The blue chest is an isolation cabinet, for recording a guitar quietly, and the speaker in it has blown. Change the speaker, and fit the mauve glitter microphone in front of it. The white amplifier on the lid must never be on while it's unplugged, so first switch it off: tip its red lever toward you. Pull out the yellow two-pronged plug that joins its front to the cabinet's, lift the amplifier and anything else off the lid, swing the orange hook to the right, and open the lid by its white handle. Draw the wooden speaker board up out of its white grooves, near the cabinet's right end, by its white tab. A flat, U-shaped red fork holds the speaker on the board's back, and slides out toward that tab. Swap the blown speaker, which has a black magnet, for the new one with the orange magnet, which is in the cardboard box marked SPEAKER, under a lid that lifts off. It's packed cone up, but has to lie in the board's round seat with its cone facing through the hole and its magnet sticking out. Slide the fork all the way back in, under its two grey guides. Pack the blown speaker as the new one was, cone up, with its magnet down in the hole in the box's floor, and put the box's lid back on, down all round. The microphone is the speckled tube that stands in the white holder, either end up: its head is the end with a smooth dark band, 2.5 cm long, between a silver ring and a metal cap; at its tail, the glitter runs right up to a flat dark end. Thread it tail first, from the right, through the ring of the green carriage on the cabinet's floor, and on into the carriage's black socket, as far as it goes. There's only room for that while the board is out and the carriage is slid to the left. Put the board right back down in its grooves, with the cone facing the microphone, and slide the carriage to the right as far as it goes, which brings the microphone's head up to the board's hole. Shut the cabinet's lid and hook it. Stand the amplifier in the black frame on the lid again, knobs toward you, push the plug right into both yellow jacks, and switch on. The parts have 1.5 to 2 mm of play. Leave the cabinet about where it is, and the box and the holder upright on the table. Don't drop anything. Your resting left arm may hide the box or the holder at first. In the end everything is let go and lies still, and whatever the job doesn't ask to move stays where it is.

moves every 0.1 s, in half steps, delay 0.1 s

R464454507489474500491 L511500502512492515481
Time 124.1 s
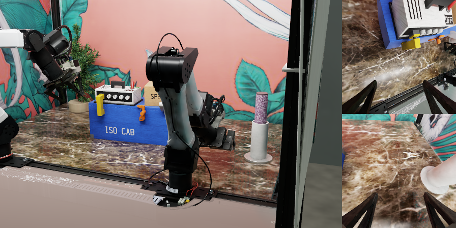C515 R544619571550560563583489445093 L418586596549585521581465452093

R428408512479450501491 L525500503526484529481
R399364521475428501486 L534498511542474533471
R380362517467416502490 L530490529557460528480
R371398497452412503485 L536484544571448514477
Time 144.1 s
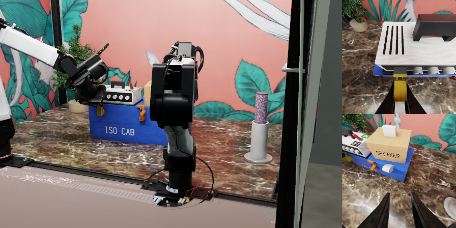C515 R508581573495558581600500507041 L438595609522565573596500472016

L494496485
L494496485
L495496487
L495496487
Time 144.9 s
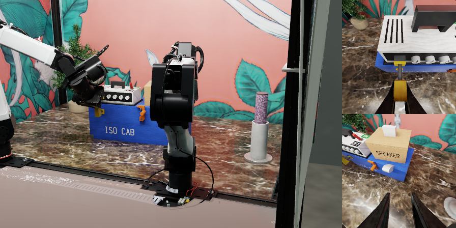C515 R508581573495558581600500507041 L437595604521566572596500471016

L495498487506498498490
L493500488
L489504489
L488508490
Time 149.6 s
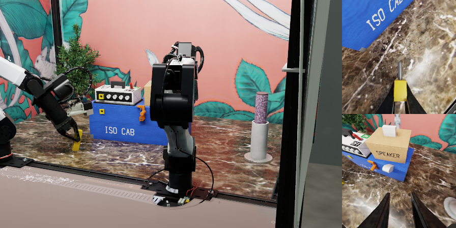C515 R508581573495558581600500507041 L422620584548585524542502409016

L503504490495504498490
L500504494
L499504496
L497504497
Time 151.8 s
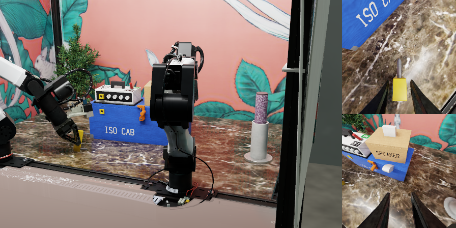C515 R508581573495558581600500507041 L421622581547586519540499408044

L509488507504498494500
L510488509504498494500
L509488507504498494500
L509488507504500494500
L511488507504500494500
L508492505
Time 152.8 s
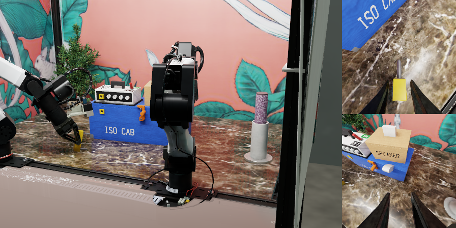C515 R508581573495558581600500507041 L422621582549585521540499408044

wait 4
L490464495
L481428490
L478412491498496501500
L472428489496494508500
L486436514488476519508
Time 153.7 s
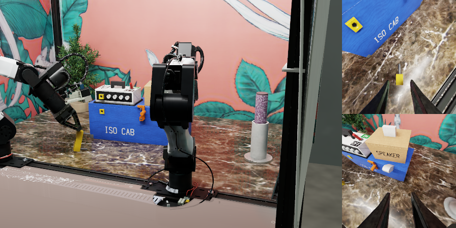C515 R508581573495558581600500507041 L424604583555580524541500409044

L506426538483458523508
L529402566482444520512
L533402575484436519508
L524404576486432518511
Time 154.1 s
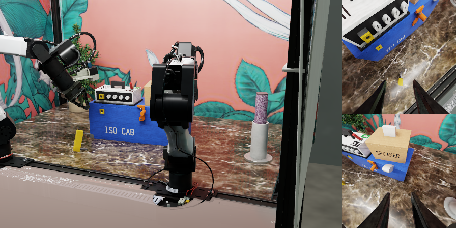C515 R508581573495558581600500507041 L430589590547583528555497417057

L521402573487432518508
L520416571487432518511
L518430570488432519508
L533466577490432519505
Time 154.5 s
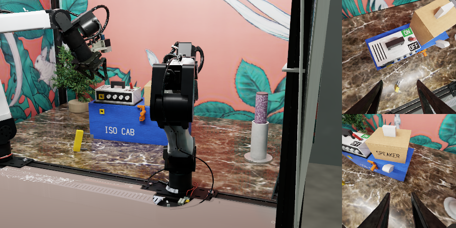C515 R508581573495558581600500507041 L443565604536584539580494440073

L551492585492434518500
L544542577493446520500
L528574564493456520500
L496570534494472519500
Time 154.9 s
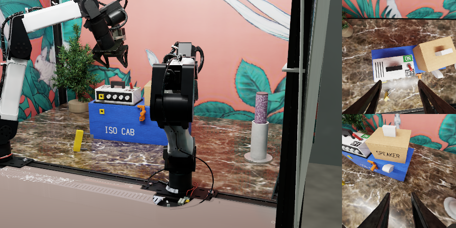C515 R508581573495558581600500507041 L455565617522587545593495463074

L486538518497482514500
L485516510499490509500
L486514508499492509500
L485516506499494509500
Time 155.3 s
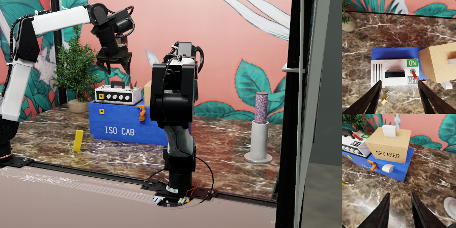C515 R508581573495558581600500507041 L455568619518587545595496468074

L485516506499494509500
L487516505499496509500
L491516504498496507500
L494514502498498505500
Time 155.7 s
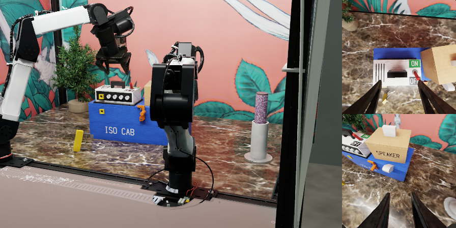C515 R508581573495558581600500507041 L454568619515587546596499471074

L498512501
L499508498
L499504498
L499504498
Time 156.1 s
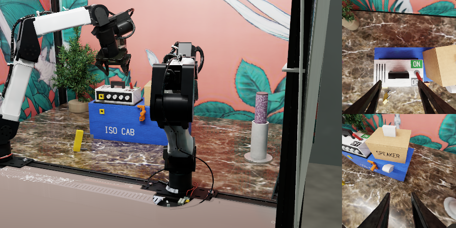C515 R508581573495558581600500507041 L453570619514588546596500471074

hold
hold
hold
hold
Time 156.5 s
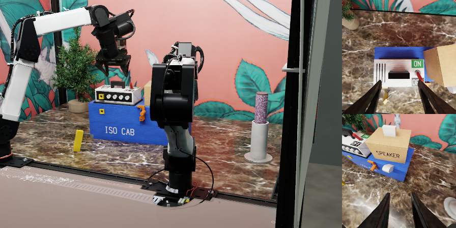C515 R508581573495558581600500507041 L453570619513588545596500471074

hold
L503514503
L502526506
L502528506
L507512508502502495500
L510498509505502490500
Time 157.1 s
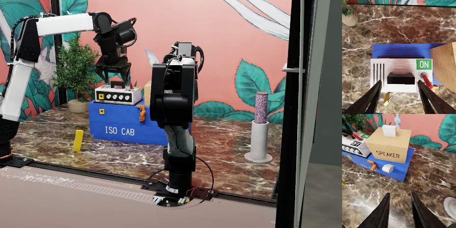C515 R508581573495558581600500507041 L452578620509590543596504472074

L510492509505502490500
L507490506505502490500
L507484506505502490500
L508486504505504490500
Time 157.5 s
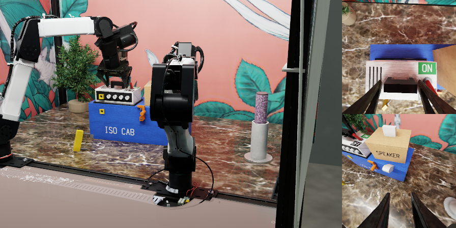C515 R508581573495558581600500507041 L453580621509589544596504472074

L506490504504504492500
L504494505504504492500
L503494503502502493500
L503492503502502495500
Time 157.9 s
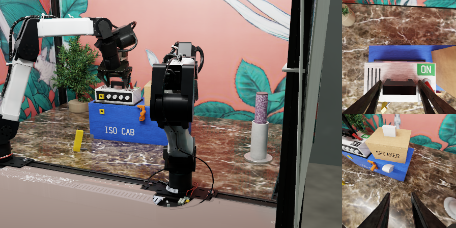C515 R508581573495558581600500507041 L453580621511589545596502472074

L503494503
L503494501
L503494501
L503494501
L503494501
L502494499
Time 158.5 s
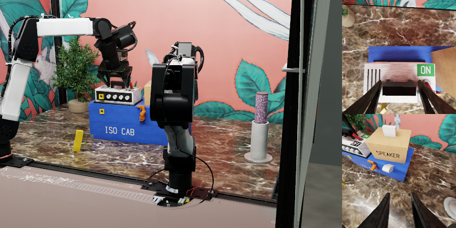C515 R508581573495558581600500507041 L454580622512588546596502472074

L500494500
L499494498
L501494497
L501494497
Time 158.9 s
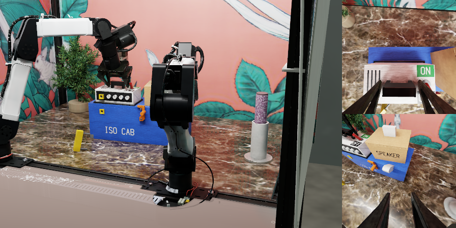C515 R508581573495558581600500507041 L454580622513588546596501471074

L499494496
L499494498
L499496498
L499496498
L499496498
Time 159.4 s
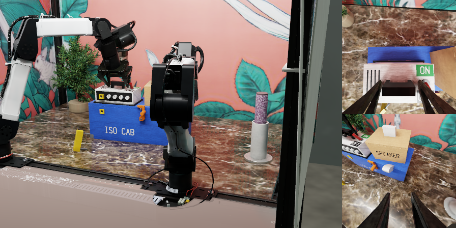C515 R508581573495558581600500507041 L454580622513588545596500471074

L499496498
hold
hold
hold
L500498500500500500460
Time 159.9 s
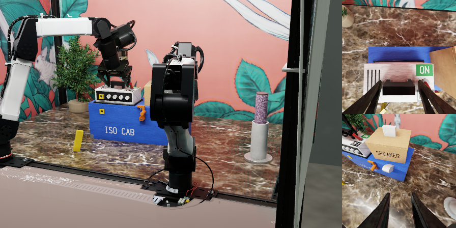C515 R508581573495558581600500507041 L454580622513588545596500471074

L500498500500500500460
L500498500500500500460
L502498499499500498460
L502498499499500498460
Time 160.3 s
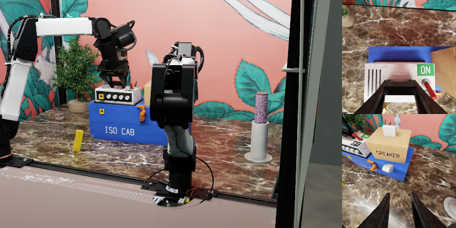C515 R508581573495558581600500507041 L453580622513588545596501471053

L502498499499500498460
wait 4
L502474499
L502450499
L502440499
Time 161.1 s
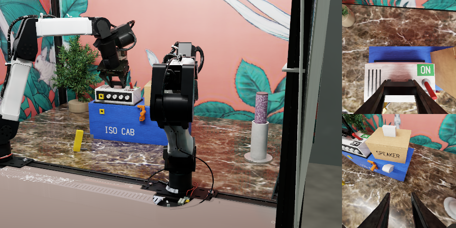C515 R508581573495558581600500507041 L453578621513589544596500471053

L504446505
L462468491503506503490
L422486474500514506490
L375482451500522506490
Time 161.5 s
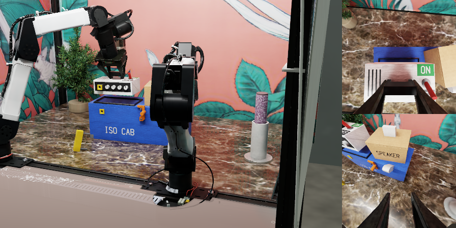C515 R508581573495558581600500507041 L449574618513591540595501468053

L348454444505526496490
L345440445510526488490
L350450448511526489490
L369498459509522495490
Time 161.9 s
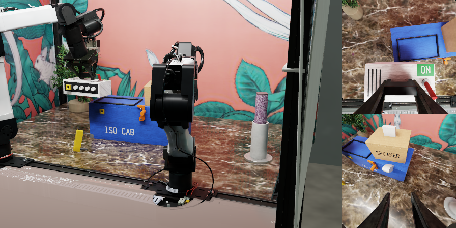C515 R508581573495558581600500507041 L421567606519590538591498459053

L383540473504518500490
L401592492504510500490
L421616511507506497490
L437628526514502492490
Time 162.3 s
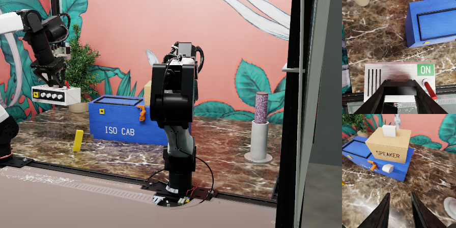C515 R508581573495558581600500507041 L400578600517592535590500457053

L446626539519500489490
L469604548525500486490
L487584552527502488490
L511554551527508488490
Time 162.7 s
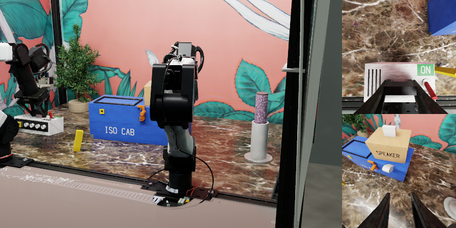C515 R508581573495558581600500507041 L384605598513593534593501463053

L522538552526508488490
L523518549524506489490
L522508547522504490490
L520502542520502490490
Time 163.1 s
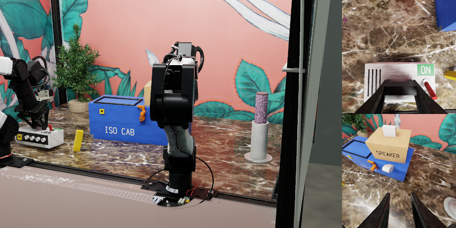C515 R508581573495558581600500507041 L385613599516592537592500460053

L517500539518500491490
L515502535515500494490
L513508529513500495490
L512506526511500496490
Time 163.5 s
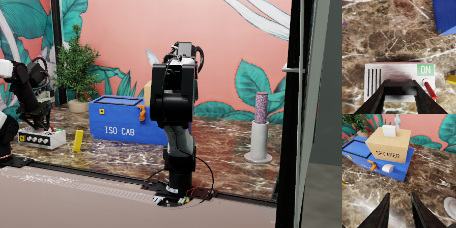C515 R508581573495558581600500507041 L386614601517590540592500460053

L508506522509500496490
L506504517505500496490
L508504516
L508504514
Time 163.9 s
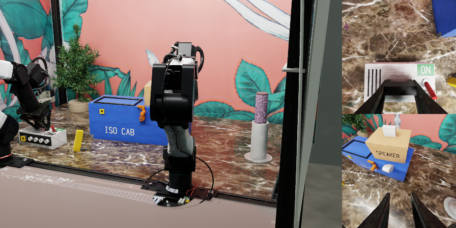C515 R508581573495558581600500507041 L386614602518589542592500460053

L508504514
L508502514
L508500510
L507500506
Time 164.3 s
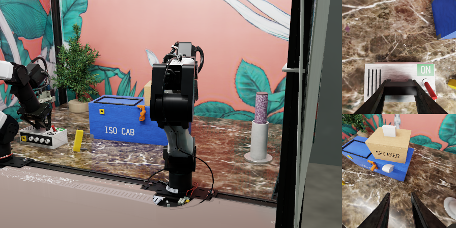C515 R508581573495558581600500507041 L387614604518588543592500460053

L506500504
L506500504
L506500504501500497523
L503500503501500497523
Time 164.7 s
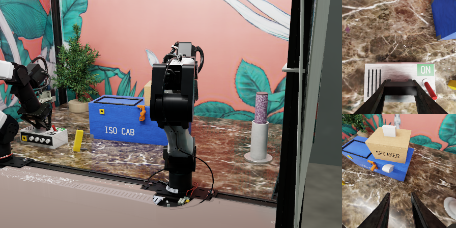C515 R508581573495558581600500507041 L387614604519588544592500460053

L502500499502500499520
L492506490
L488510485494498507500
L486510486492498507500
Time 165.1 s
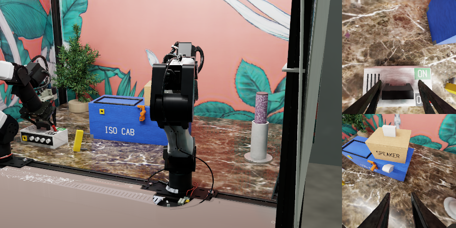C515 R508581573495558581600500507041 L389614606522586546591499459074

L489510487494498507500
L491508488493498505500
L493504494
L495502498
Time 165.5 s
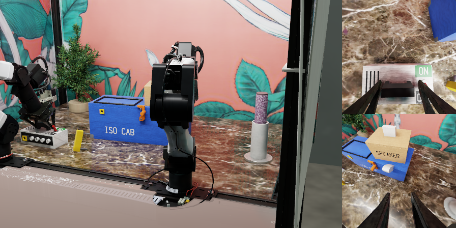C515 R508581573495558581600500507041 L388614604521587544591499460074

L496500500
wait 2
L492466486
L488432474
L488424474
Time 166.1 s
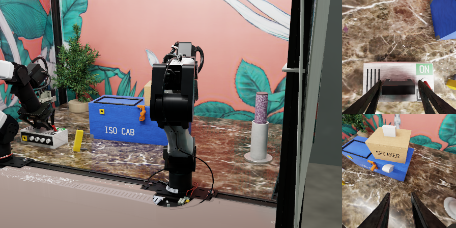C515 R508581573495558581600500507041 L386612602519589542592500460074

L493432481
L547438493502528493493
L599428508502554489493
L646406524507572478488
